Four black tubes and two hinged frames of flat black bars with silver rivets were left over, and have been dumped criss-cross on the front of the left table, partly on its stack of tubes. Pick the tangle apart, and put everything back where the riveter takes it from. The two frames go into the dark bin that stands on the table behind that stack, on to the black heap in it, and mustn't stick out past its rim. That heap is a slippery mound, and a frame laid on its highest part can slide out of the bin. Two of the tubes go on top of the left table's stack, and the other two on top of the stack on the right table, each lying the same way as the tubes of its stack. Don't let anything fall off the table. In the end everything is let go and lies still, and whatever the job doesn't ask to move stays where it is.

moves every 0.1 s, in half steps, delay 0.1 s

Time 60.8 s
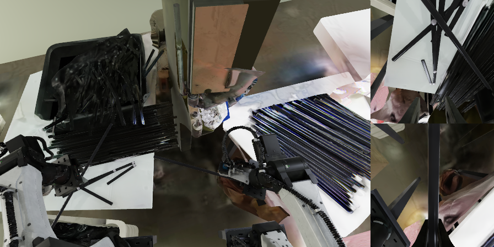C563 R552674283484598509533497594010 L418670289517597516453493588033

R547492453483492506491 L484508502494478495500
R551488457485490507491 L481508504494476495500
R568486461483498504491 L479510506492474495500
R544488464485494507491 L483510504494478495500
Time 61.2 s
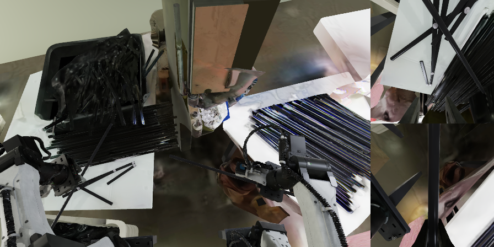C563 R565674281486599507538499592010 L417670289517597516447495585033

R542490464485490507491 L483510506494478495500
R548490463485492507491 L481510506494476497500
R564490464483498504491 L477510508494474495500
R544492466485496505491 L479510506494478497500
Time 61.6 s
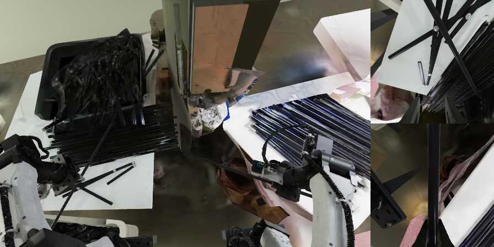C563 R577673281488599505541500591010 L415671290518597516441498581033

R539492468487494507491 L479510506494476497500
R545490470487496507491 L479510506494476497500
R561488474487500507491 L477510506494474495500
R539490474489498509491 L479510506494478497500
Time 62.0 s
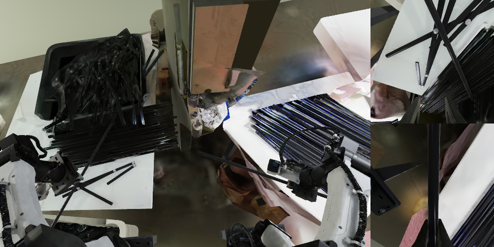C563 R589672280490599504545501590010 L413671291517597516435499576033

R539492476489498509491 L479512506494478497500
R544492480491500509491 L479512506494476497500
R560490484491502507491 L477512506494474495500
R540494482493502507491 L479512504494476497500
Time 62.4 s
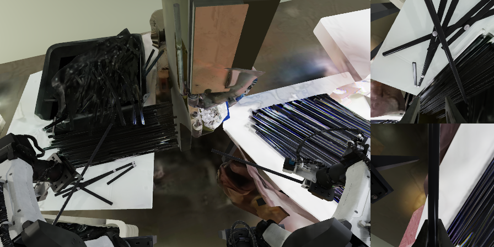C563 R601672280492600502548502588010 L411672291517597516430501571033

R537494490495500508491 L479512506494476497500
R545494497497502510491 L479512506494476495500
R562496502499504510491 L477514506492474495500
R541498496497504510491 L479514504494478497500
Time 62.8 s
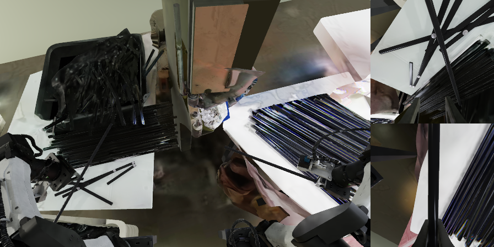C563 R610671281493600502550502586010 L410672292517597516425502566033

R536500504501502510491 L481514504494478497500
R539498512503502510491 L481514504494476497500
R554500522505504513491 L477516506492474495500
R535504514505504515491 L479514504492478495500
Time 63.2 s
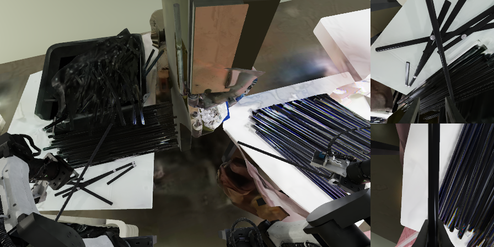C563 R624671284494600503554501584010 L408673293517597516420504560033

R528506523509504515491 L479514504494478497500
R527504533512504517491 L482516502494478497500
R540504546516506518491 L481516504492476497500
R523506534514504520491 L484516502492478495500
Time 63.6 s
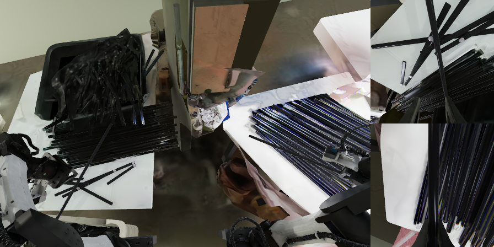C563 R635673289495600506557498582010 L406674294517597516416506554033

R514510536516504522491 L484522502492480497500
R516510544518506524491 L484526502494480497500
R528512557522506524491 L484530502494480497500
R510512539518506524491 L488528501492482497500
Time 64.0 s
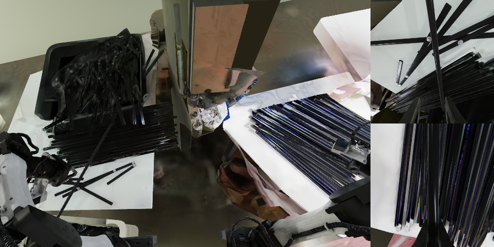C563 R644674297495599514558492581010 L405675295517597517413507549033

R502520536515506528491 L490536499492482495500
R500520536515508526491 L492540497490482495500
R508522541517508526491 L494544497490482495500
R492520523513508525491 L497540494491484493500
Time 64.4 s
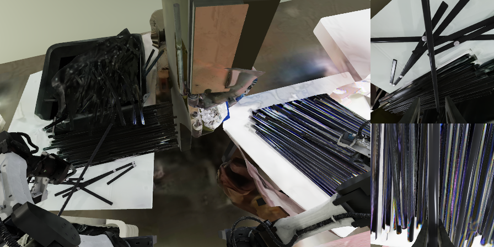C563 R652678304492598521559488580010 L403676296516597518411506545033

R486522517511506525491 L501540492490486495500
R484520514510506521491 L501538490490488495500
R488522517510506519491 L503538488490490495500
R488522515510506519491 L503536490490490495500
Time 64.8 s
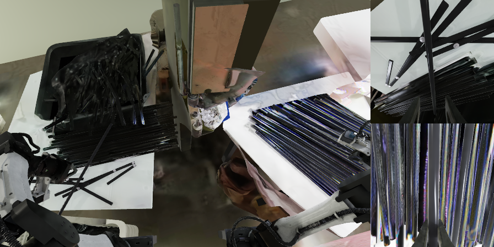C563 R654682307489597524560487579010 L403678297515597518410506543033

R487516513508506519491 L505536490490490495500
R487514509508506517491 L505536488491492493500
R487516507506506517491 L507538489491492493500
R485518505507506515491 L507538489491492493500
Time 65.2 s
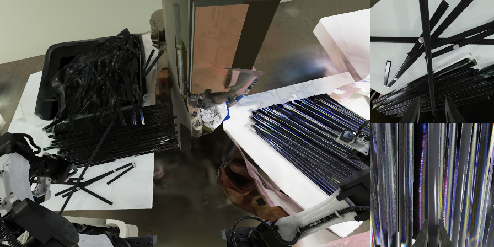C563 R654684308488596526560487579010 L402680297515597519409506542033

R486524503504506517491 L507538491491492493500
R484524500505506515491 L507536491490492495500
R482522498502506516491 L507532491490492495500
R480522496502506516491 L507530489490492495500
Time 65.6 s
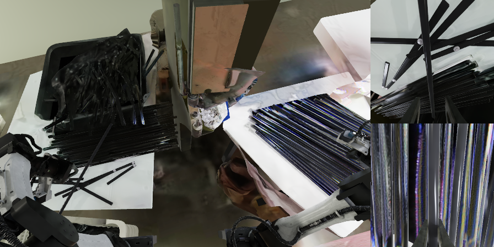C563 R655685309488595527560485578010 L402681297515597518409506541033

R481520494500506516491 L505528486490492495500
R479520494500506516491 L507528487491492493500
R479520492498506518491 L507528487491494493500
R477520492498506518491 L507528487491494493500
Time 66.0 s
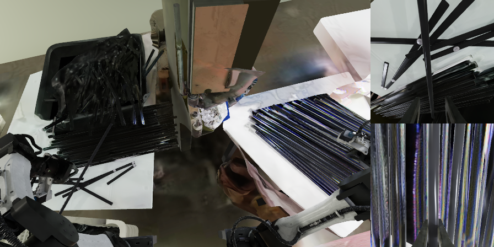C563 R655685310488595529560484578010 L402681297515597519409506541033

R477520492498506518491 L509528487491494493500
R479520490498506518491 L509528487491494493500
R477520492498506518491 L509528487491494493500
R477520492498506518491 L509528487491494493500
R479518492498506516491 L509528487491494493500
R479518490498506516491 L507522489490494495500
R477518490498506518491 L503512494494496497500
R477518492498506518491 L498504496
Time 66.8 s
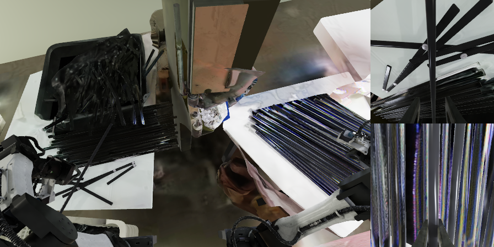C563 R655685310488595529560484578010 L403684296518597516409510539033

R477520492498506516491 L498502496
R479520490498506516491 L498502496
R477520490498506518491 L498502498
R477518490498506518491 L498502498
R477518490498506518491
R477518490498506518491 L498502498
R477518490498506516491 L498502496
R477518490498506516491 L498502498
R479518492498504516491
R481514492499504514491
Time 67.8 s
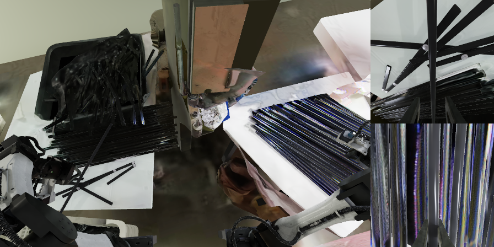C563 R655686310487595529561485578010 L403684296518597516408511538033

R481514494499504514491
R481512494499504514491 L498502498
R481512492499504514491
R481512492499504514491
R481512494499504514491
R481512494499504514491
R481512494499504514491 L498500496
R481512494499504514491
R481512492499504514491
R483510492499502512491
R483506492499502510491
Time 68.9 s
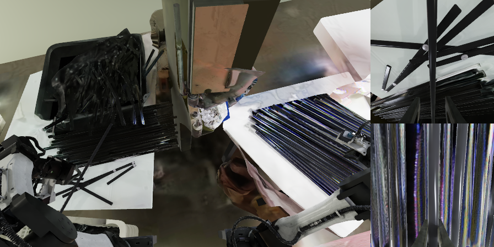C563 R655687310486595529562486577010 L403685296518597516408511538033

R483504492499502510491
R483504492499502510491
R483504492499502510491
R483504492499502510491
R483504492499500510491
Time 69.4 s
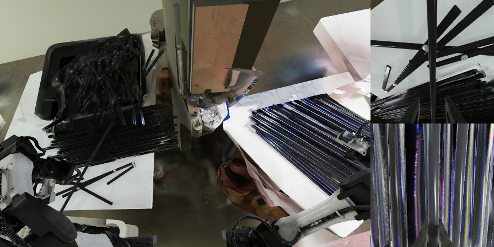C563 R655687310486595529563486577010 L403685296518597515408511538033

R484502494499500508491
R484502496499500508491
R484502496499500508491
R484502496499500508491
R484502496499498508517 L504522504
R484502496499498508517 L507542507
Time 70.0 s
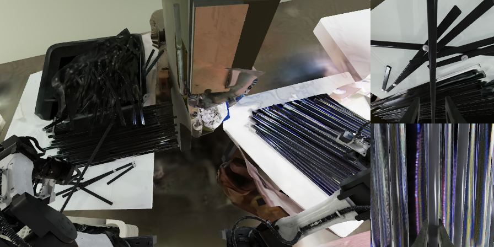C563 R655687309485595529563487576011 L403685296518597515408511538033

R484502496499498508514 L509558511
R486502497497498506500 L506562519
R489482493 L502550524504498504500
R493460491 L498540524505498507500
